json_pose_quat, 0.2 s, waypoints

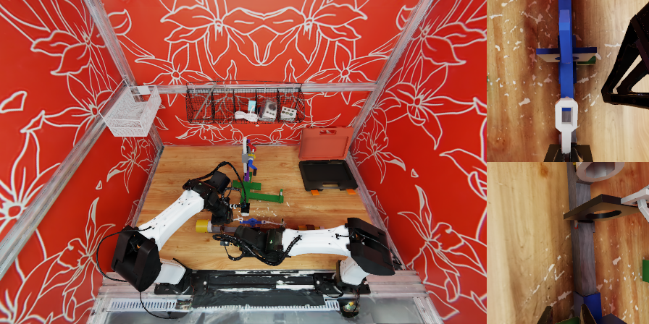R 146 75 72, 43 41 -80, 90 -9 44, 20. L 205 120 125, -1 -39 -92, -100 6 -1, 5. Camera -138 59 881, 65 1 -76, 0 -100 -1
{"right": {"position": [0.146, 0.075, 0.072], "rotation": [0.008, 0.668, 0.674, 0.315], "gripper": 0.020}, "left": {"position": [0.205, 0.120, 0.125], "rotation": [0.140, 0.669, -0.716, 0.140], "gripper": 0.005}}

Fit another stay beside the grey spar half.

{"right": {"position": [0.146, 0.075, 0.073], "rotation": [0.008, 0.668, 0.674, 0.316]}, "left": {"position": [0.206, 0.121, 0.122], "rotation": [0.137, 0.674, -0.714, 0.131], "gripper": 0.000}}
